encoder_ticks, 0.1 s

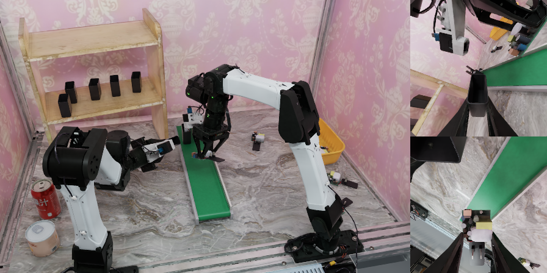R joints 39 116 113 -84 -13 6, 284 -29 160, -12 21 -97, 53 -82 -24, 47. L joints -17 91 28 53 34 60, 352 96 152, 61 -78 -14, -53 -27 -80, 28. Camera -587 152 852, 80 -16 -58, -20 -98 0
2494,3367,3328,1091,1897,2117,47,1855,3087,2370,2653,2435,2726,28

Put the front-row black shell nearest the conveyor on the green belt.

2494,3367,3329,1090,1897,2117,41,1813,3119,2407,2616,2455,2848,22
